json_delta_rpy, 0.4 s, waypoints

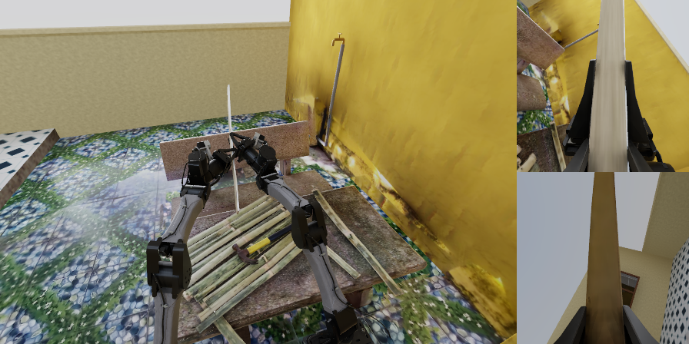R 643 -72 436, 74 51 44, 41 18 -90, 33. L 572 -59 406, 61 -79 9, -39 -20 90, 32. Camera -226 77 901, 78 -23 -59, -29 -96 0

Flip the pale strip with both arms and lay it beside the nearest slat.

{"right": {"position": {"x": -31.8, "y": 56.9, "z": 4.6}, "rotation": {"roll": 29.4, "pitch": -8.7, "yaw": 0.8}, "grip": 0.00}, "left": {"position": {"x": -33.9, "y": 67.9, "z": 8.6}, "rotation": {"roll": 28.4, "pitch": -10.3, "yaw": 1.3}, "grip": 0.00}}
